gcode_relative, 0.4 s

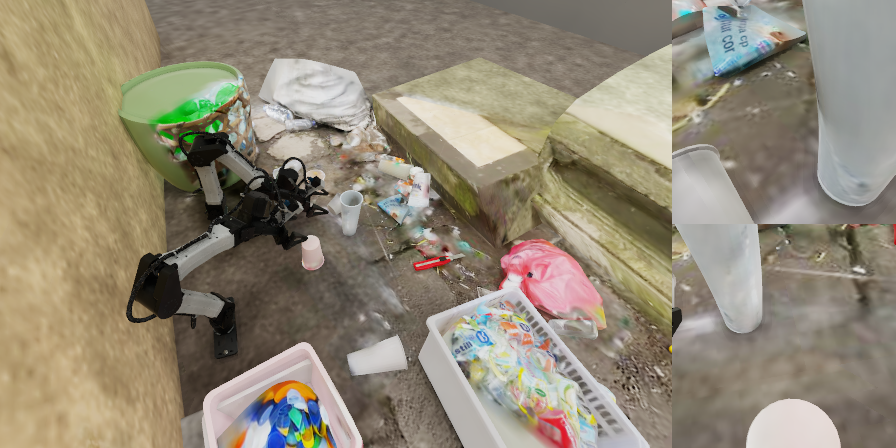R 304 -47 217, 83 15 -53, 16 -99 -3, 94. L 437 130 123, 90 -22 -38, -25 -97 -5, 94. Camera 251 -718 1034, 17 62 -77, 96 -27 0

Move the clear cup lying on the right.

T1 G91 G1 X0.0 Y-0.1 Z0.5 A0.1 B0.1 C-0.2 S94.0
T2 G91 G1 X2.9 Y-27.7 Z-12.6 A-3.0 B-7.0 C-2.5 S94.0
